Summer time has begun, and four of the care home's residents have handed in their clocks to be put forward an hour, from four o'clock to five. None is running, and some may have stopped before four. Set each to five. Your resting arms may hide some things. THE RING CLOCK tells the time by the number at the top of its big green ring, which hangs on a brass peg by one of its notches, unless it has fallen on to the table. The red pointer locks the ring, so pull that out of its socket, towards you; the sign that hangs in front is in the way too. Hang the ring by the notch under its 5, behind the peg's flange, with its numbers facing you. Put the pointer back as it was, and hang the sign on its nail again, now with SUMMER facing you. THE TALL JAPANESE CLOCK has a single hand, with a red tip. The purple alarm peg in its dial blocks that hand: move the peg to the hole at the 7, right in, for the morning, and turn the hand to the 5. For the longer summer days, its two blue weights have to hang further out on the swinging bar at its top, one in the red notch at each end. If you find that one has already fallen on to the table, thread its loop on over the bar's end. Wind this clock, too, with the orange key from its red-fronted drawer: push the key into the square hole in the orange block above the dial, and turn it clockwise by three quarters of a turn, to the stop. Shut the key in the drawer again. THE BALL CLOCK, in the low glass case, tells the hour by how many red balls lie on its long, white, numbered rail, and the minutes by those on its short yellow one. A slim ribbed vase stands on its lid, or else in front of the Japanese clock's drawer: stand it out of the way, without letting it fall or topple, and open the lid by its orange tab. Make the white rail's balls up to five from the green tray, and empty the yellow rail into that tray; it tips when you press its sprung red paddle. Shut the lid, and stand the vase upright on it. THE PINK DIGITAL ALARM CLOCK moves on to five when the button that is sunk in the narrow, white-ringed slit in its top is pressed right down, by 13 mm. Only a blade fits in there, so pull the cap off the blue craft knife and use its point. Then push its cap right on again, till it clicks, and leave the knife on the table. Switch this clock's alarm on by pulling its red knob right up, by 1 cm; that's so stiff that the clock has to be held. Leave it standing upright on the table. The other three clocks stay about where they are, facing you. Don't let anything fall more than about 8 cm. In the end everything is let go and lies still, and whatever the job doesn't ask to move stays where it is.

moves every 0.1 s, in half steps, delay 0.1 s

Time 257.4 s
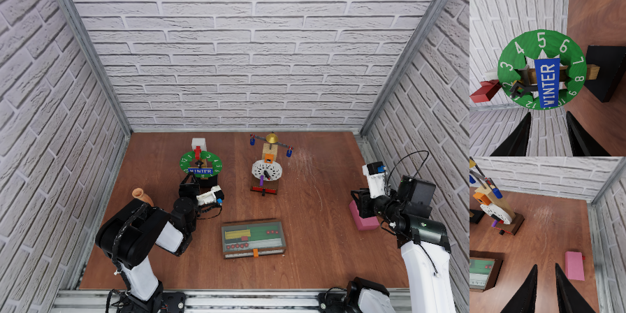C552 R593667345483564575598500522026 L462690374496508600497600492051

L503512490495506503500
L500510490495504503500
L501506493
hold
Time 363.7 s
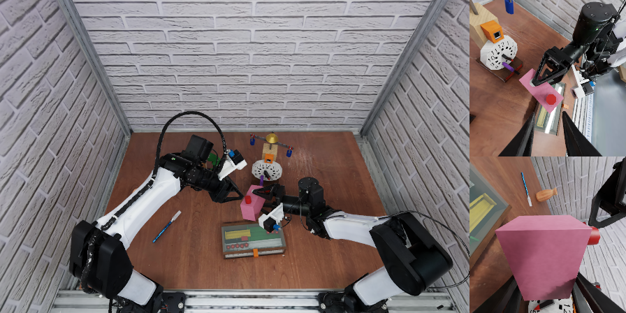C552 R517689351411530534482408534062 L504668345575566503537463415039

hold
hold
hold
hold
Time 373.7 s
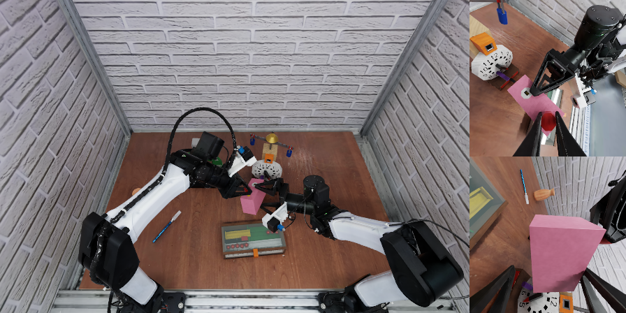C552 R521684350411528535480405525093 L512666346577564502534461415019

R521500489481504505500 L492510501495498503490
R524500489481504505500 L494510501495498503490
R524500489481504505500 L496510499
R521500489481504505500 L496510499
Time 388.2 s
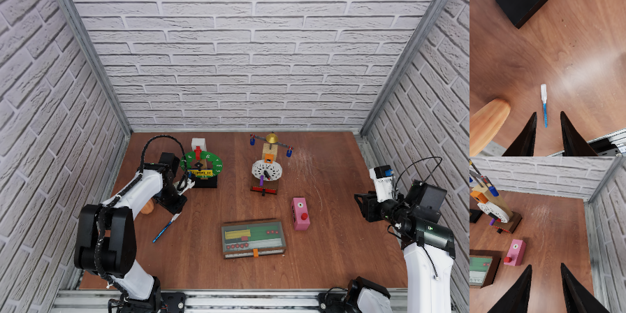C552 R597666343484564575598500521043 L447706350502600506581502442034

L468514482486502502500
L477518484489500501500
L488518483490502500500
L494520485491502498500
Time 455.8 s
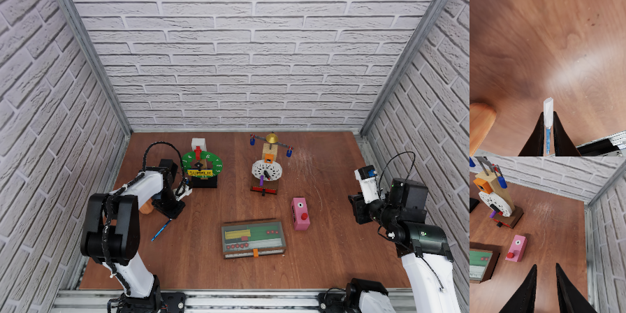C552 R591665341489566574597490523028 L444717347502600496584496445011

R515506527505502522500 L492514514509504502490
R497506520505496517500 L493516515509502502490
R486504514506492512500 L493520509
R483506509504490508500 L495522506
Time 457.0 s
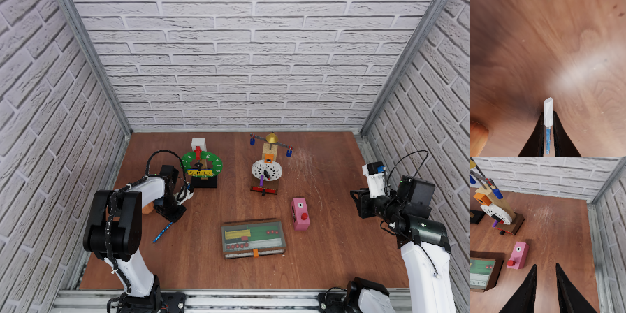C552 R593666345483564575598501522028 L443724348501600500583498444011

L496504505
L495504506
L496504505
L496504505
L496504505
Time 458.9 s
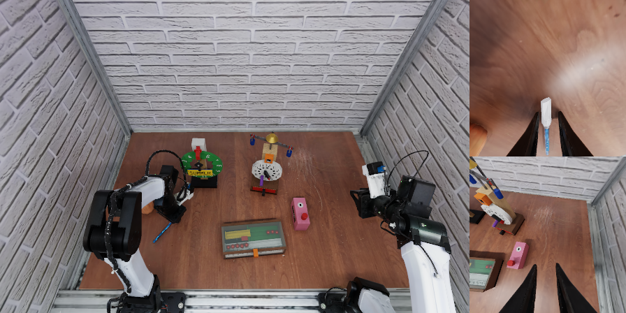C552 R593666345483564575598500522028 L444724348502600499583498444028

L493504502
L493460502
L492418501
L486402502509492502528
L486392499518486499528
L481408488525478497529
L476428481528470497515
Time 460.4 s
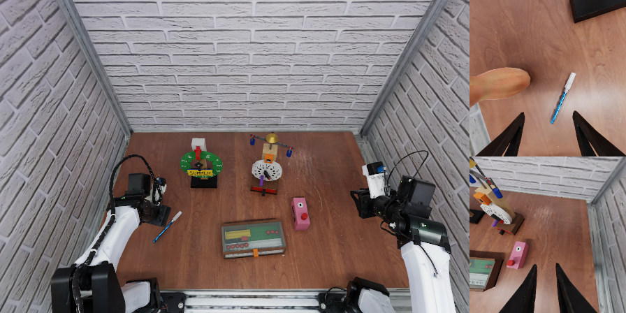C552 R593666345483564575598500522028 L430702343496592540598512483070

L472442506547464492500
L473438509549464490500
L470436509550466491500
L471438508551466490500
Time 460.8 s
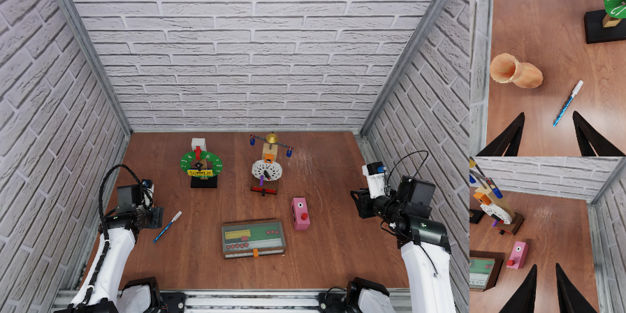C552 R593666345483564575598500522028 L425697342489582556599511503070

L471438508551468490500
L473436509551470490500
L475442516547474492500
L480448520542480492500
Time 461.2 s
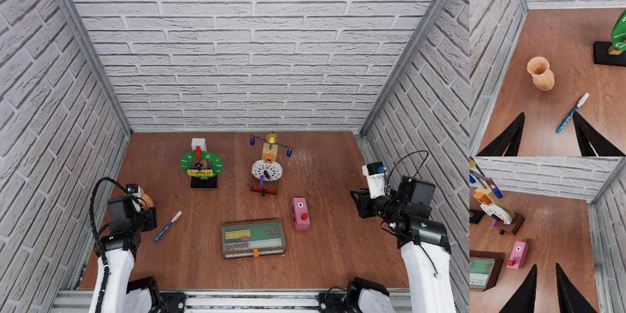C552 R593666345483564575598500522028 L420693340481569569598506521070

L486460524532486495500
L491466528524492496500
L495470529520496498500
L495472529517498498500
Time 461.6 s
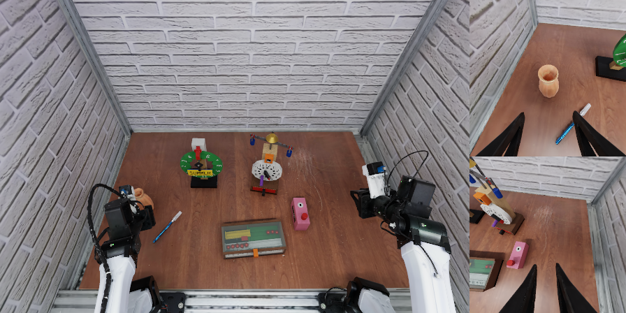C552 R593666345483564575598500522028 L418692343478563574596502526070

L495478526514498498500
L497476523514498498500
L499472517516500500500
L502468514516500500500
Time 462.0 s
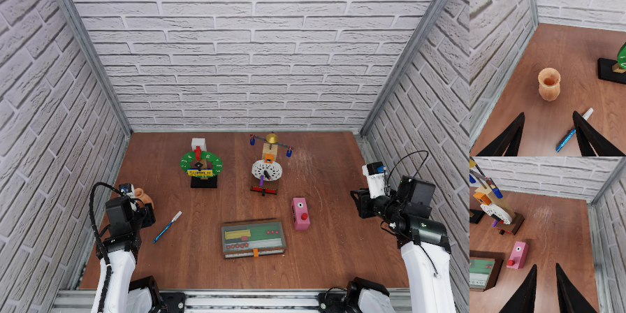C552 R593666345483564575598500522028 L417694345478564574596502527070

L501468511516500500500
L501466511513500500500
L503468510513500500500
L503470510511500499500
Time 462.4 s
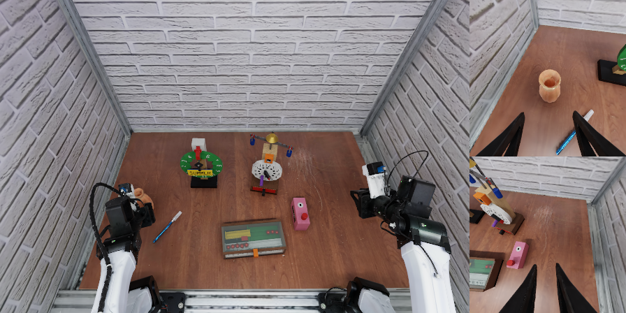C552 R593666345483564575598500522028 L417693345478562575596501528070

L501476508508500499500
L502482507
L502486507
L502488507
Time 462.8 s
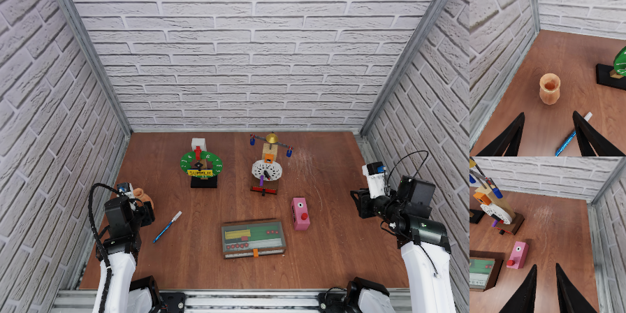C552 R593666345483564575598500522028 L417691346477560577596500529070

L502492504
hold
hold
hold
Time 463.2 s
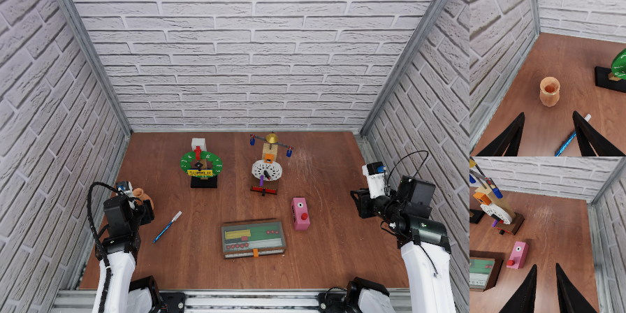C552 R593666345483564575598500522028 L417690346477559577596500528070

hold
L498510516
L495516532
L493518545502502501500
L492518549
L491512547506502502500
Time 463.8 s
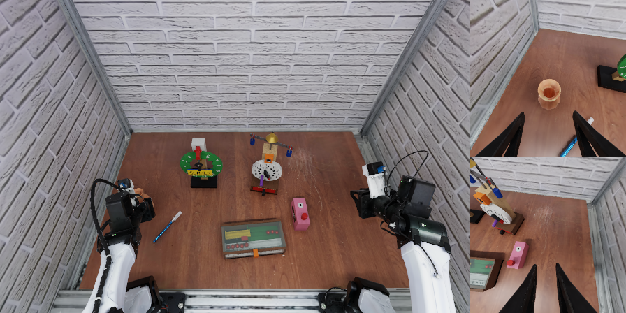C552 R593666345483564575598500522028 L416695351478563575596499528070

L491502544509502505500
L493500538509502505500
L494500531508502503500
L496500525506502502500
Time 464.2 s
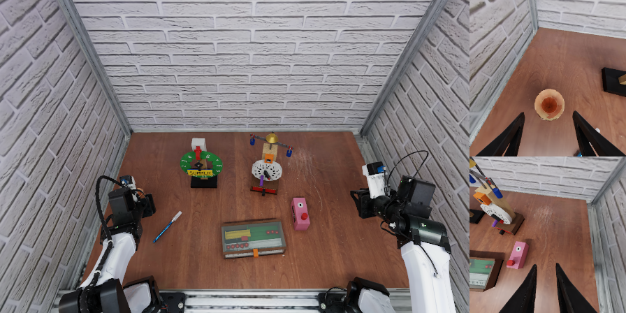C552 R593666345483564575598500522028 L414697356478561576596499528070

L497500523
L497504520
L497506520
L498506516
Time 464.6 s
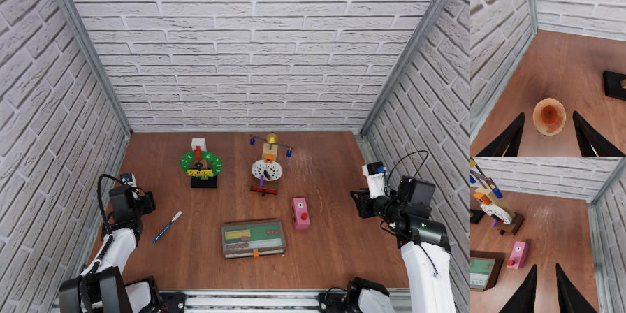C552 R593666345483564575598500522028 L414698359478561577596499528070

L499504514
L500500510
L501500506
L502500504
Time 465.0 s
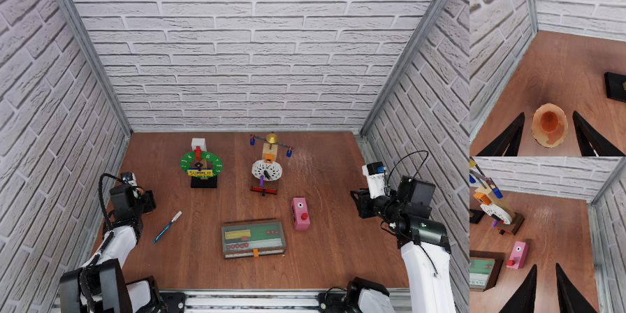C552 R593666345483564575598500522028 L413698360478560577596499528070

hold
L502502501500502503495
L502504501500502503495
L502504501499500502490
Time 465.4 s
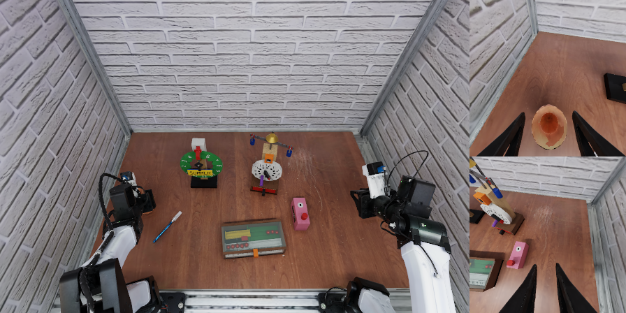C552 R593666345483564575598500522028 L413698360478559578596499528066

L501506498499500502490
L500506497499500502490
L498504496499500502490
L498504496499500502490
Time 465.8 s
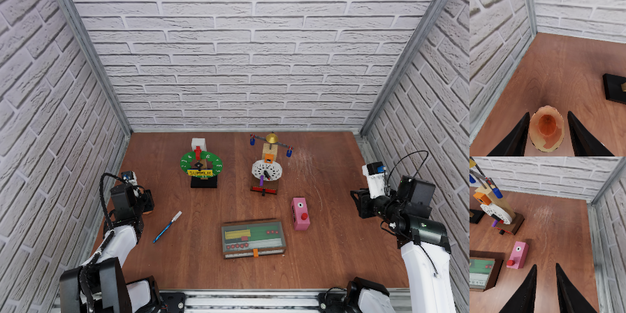C552 R593666345483564575598500522028 L414698361479559578596499527051

L498506496497500500490
L499506494497498500490
L499506494498498499490
L499506494498500499490
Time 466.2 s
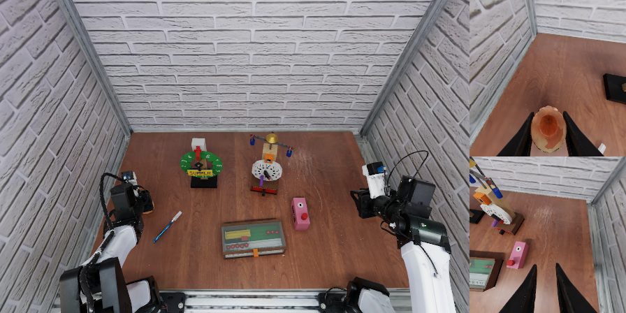C552 R593666345483564575598500522028 L413698361478559578596500527041

L501506496498500499495
L501506496498500499495
L501504496498500499495
L500504497498500499505
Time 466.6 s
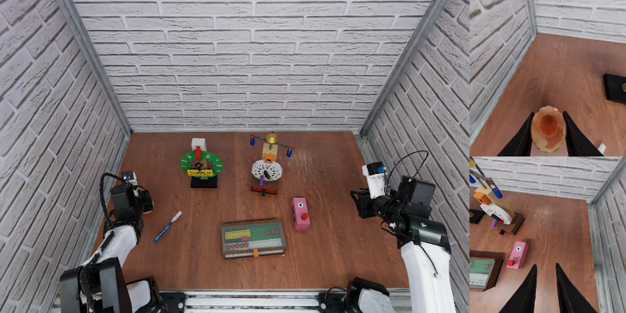C552 R593666345483564575598500522028 L413698361478558578596500527041

L501504496
L501504496
L502504497
L502504497
L502504497
L502504497
L502506497
L501504498
L500504497
L501504498
L501504498
L502480497
L505458497
L517450495498504499500
L524442499502508501500
L546436500509518502500
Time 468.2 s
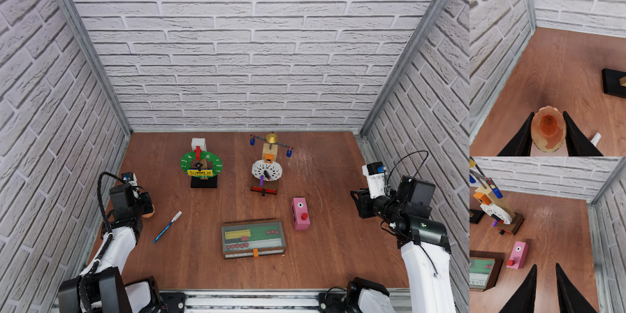C552 R593666345483564575598500522028 L416697357481564574597500526041

L567432502513526503500
L578428501518532504500
L561436507518524504500
L560442501516524505500
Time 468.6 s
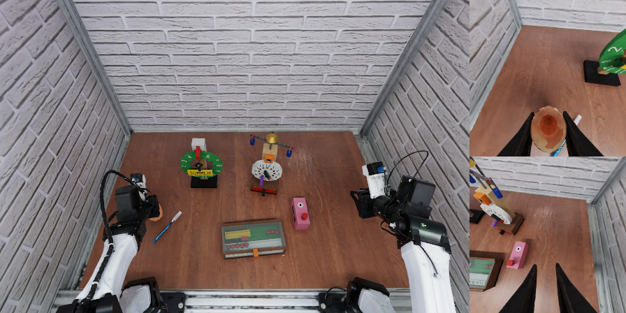C552 R593666345483564575598500522028 L427693353492564576599498512041

L565448498515526504500
L579444493515530504500
L561448500516524502500
L562450498514524501500
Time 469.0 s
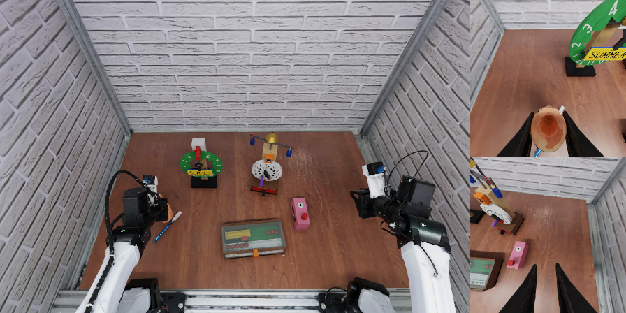C552 R593666345483564575598500522028 L438690350503564577600498497041

L567448496514524501500
L580442492516530502500
L561440500517522501500
L559436503518518499500
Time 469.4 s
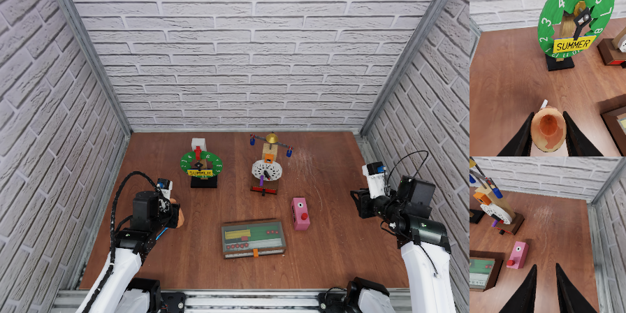C552 R593666345483564575598500522028 L450690345516566573598498480041

L565430505520520498500
L580422502522524497500
L561420510524516496500
L562420508523516493500
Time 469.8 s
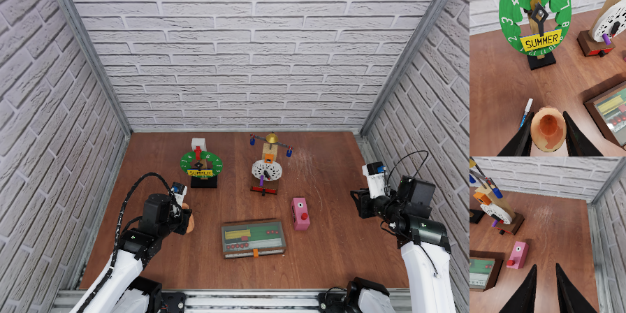C552 R593666345483564575598500522028 L462689341527567569594499465041

L566422506522516492500
L581420500522522492500
L565424508520516490500
L565426511520514490500
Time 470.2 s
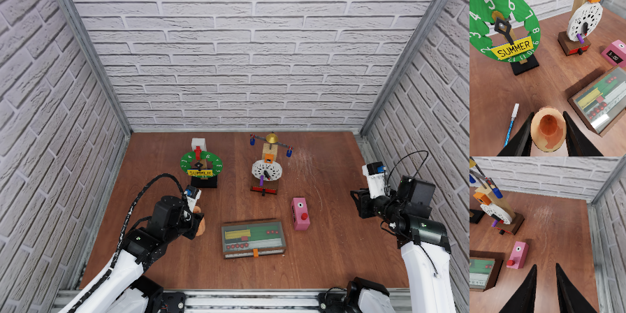C552 R593666345483564575598500522028 L472686337537566565588499452041

L572428509519516489500
L588424501519522489500
L572424509520516488500
L572422509518514486500
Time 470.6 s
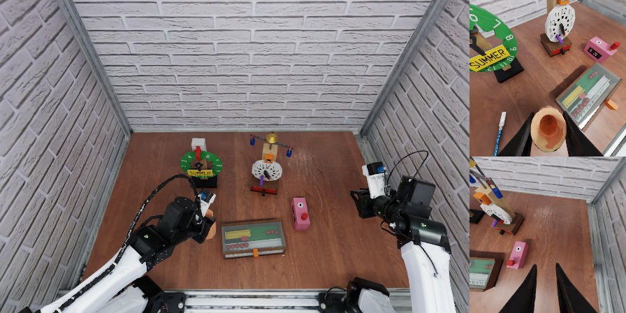C552 R593666345483564575598500522028 L483685333545567559580500440041

L579422506518516486500
L596420501518522484500
L579424506518516484500
L582422506518518481500
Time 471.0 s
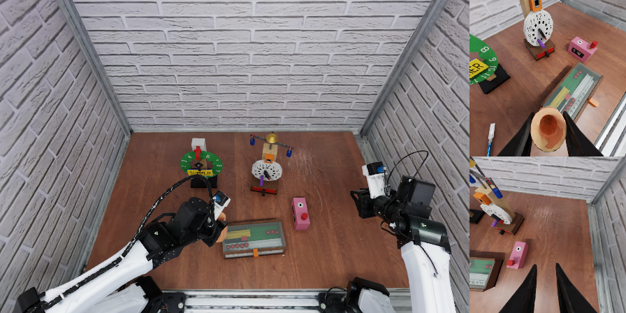C552 R593666345483564575598500522028 L493683329551569552572500430041

L587418505518520481500
L596414504519522479500
L590414505519520476500
L570420512519514476500
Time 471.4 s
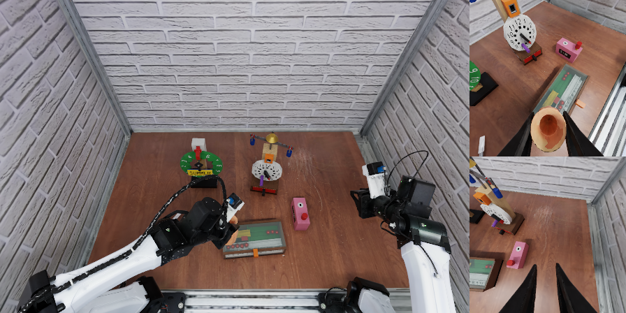C552 R593666345483564575598500522028 L502681326556569546564500423041

L564426512517512478500
L561428513517512478500
L563428511517512478500
L554436515517508478500
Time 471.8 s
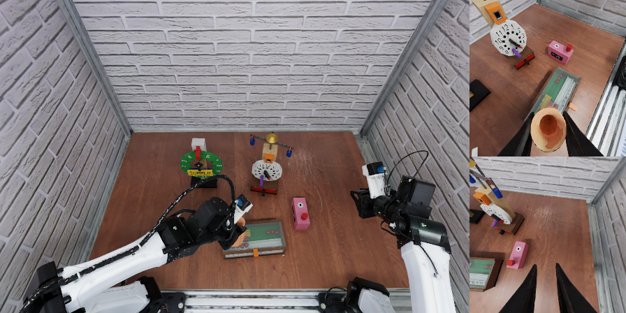C552 R593666345483564575598500522028 L506681325558569543560499420041

L548440517519506479500
L541446519519504479500
L538450520517502478500
L535458517516502480500
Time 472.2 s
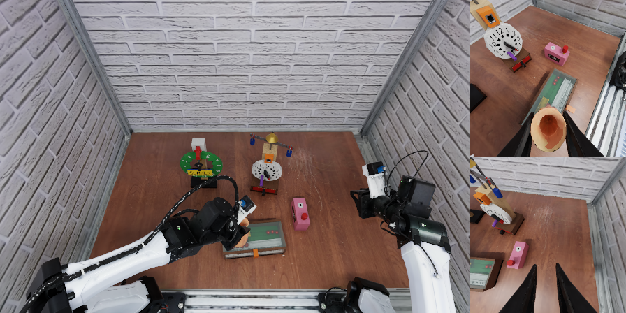C552 R593666345483564575598500522028 L508680325560567543558499419041

L533464516515502481500
L530464514514502483500
L530458516514502483500
L530454516514502483500
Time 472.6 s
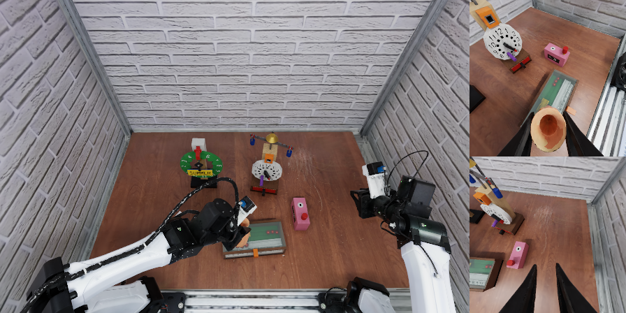C552 R593666345483564575598500522028 L509682325561567543558499419041

L530452516514502483500
L529454515514502483500
L529452515514502483500
L527454514514502483500
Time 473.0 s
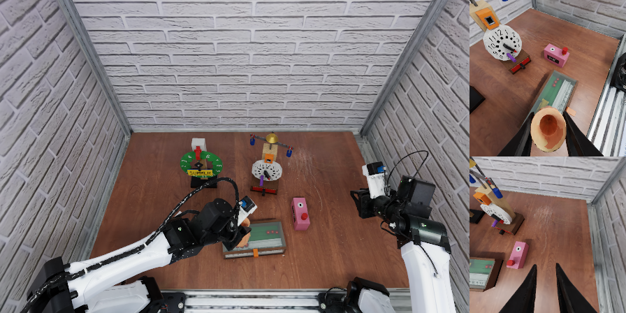C552 R593666345483564575598500522028 L509681326562566543558499418041

L523460513511500486500
L517468511509500489500
L511476509506500492500
L505482507505498497500
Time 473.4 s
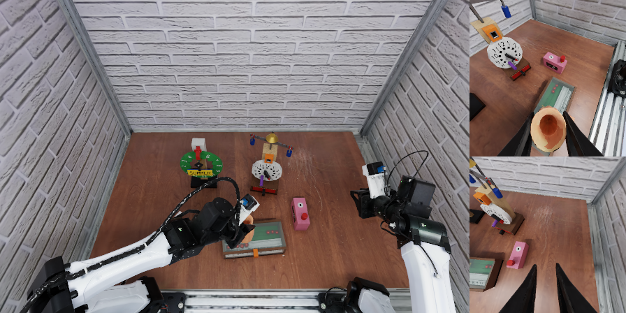C552 R593666345483564575598500522028 L512677327566561545557499418041

L502490504
L499496502
hold
L496504502
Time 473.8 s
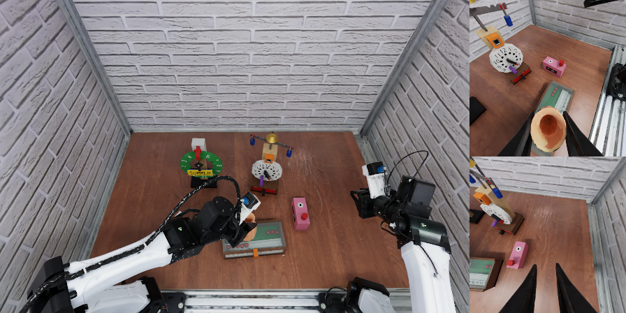C552 R593666345483564575598500522028 L513676327567559546557499418041

L497504500
L497504500
L497504500
hold
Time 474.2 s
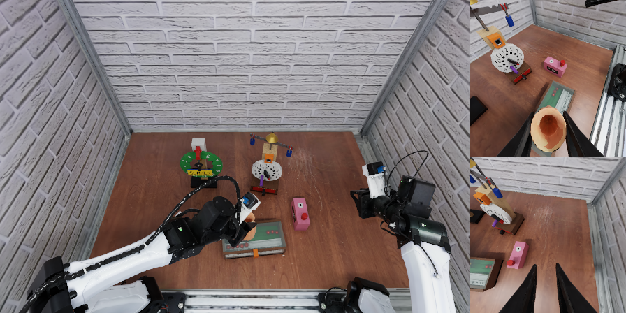C552 R593666345483564575598500522028 L513676327566559546557500418041

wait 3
L500518500
L503530500
L503534500
L503540500
L503536500
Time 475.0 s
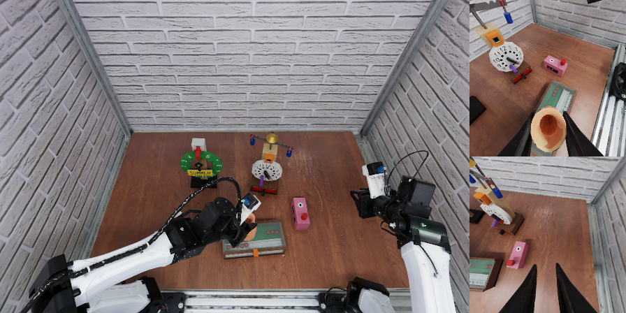C552 R593666345483564575598500522028 L513679327565560546558500418041

L503532500
L503530500
L501524498
L501524498
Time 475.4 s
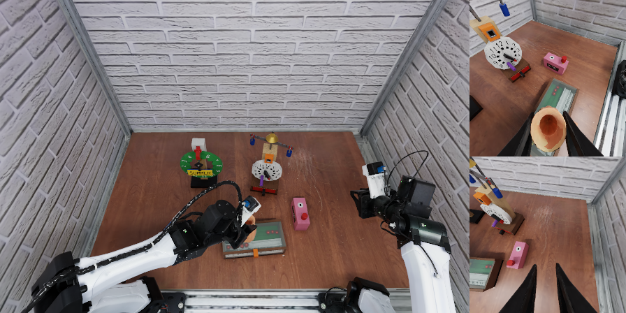C552 R593666345483564575598500522028 L513682328565560546558500418041

L501526498
L500526497
L498524496
L498518496
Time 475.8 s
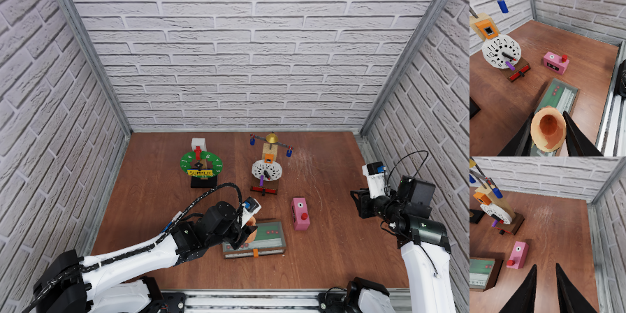C552 R593666345483564575598500522028 L514684328566560546558500418041

L498514496
L498514496
L497516498
L497516498
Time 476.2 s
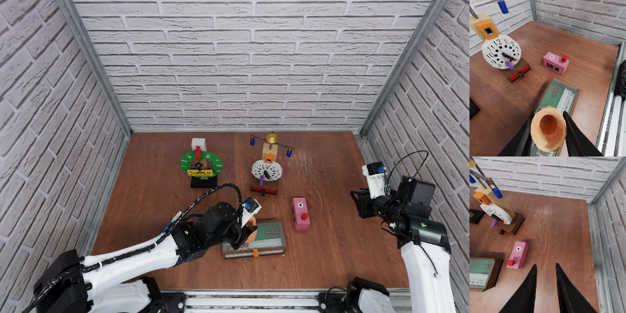C552 R593666345483564575598500522028 L514684328566559546558500418041

L498514496
L495514496
L495514496
L494514495
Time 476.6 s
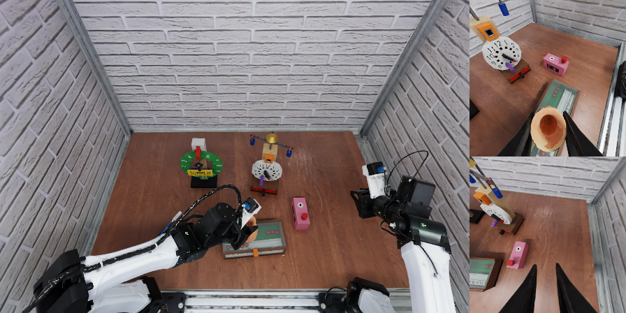C552 R593666345483564575598500522028 L514684328567557547558500418041

L494514495
L494514495
L494514495
L494514495
L494512495
L494514495496502505532
L494512495496502505532
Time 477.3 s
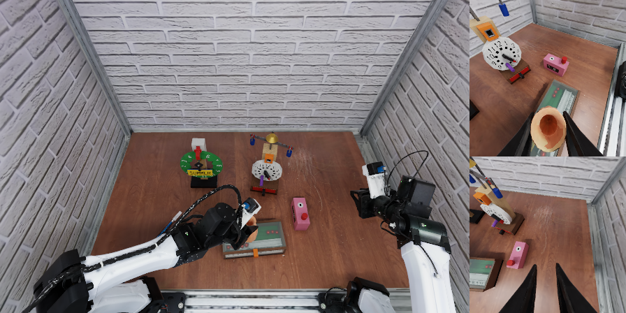C552 R593666345483564575598500522028 L514685328567558547558500418053

L497506498498500503519
L505488504
L508482506502500494500
L508482506502500494500
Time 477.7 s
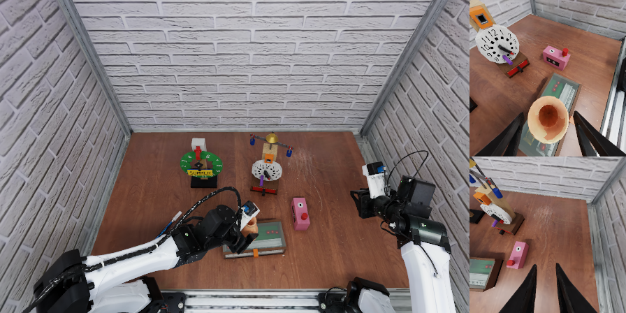C552 R593666345483564575598500522028 L512688327564562545557500418072

L485458490502500494500
L460432473502500494500
L443408460502500494500
L435398456
L438406456
